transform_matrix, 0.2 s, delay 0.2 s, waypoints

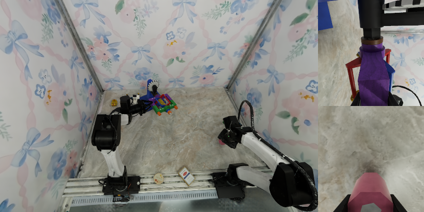R 211 -329 68, 28 -20 -94, -72 -69 -7, 46. L 447 139 162, 47 -86 -17, 8 -15 99, 28. Camera -123 113 859, 62 -3 -78, -5 -100 1
right matrix: 0.633 -0.721 0.282 0.211 -0.696 -0.689 -0.201 -0.329 0.339 -0.069 -0.938 0.068; gripper: 0.046
left matrix: 0.878 0.076 0.473 0.447 0.479 -0.154 -0.864 0.139 0.007 0.985 -0.172 0.162; gripper: 0.028

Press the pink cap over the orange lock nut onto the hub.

right matrix: 0.459 -0.700 0.546 0.283 -0.729 -0.649 -0.218 -0.292 0.507 -0.298 -0.809 0.088; gripper: 0.000
left matrix: 0.877 0.077 0.475 0.448 0.481 -0.150 -0.864 0.139 0.005 0.986 -0.168 0.162; gripper: 0.022
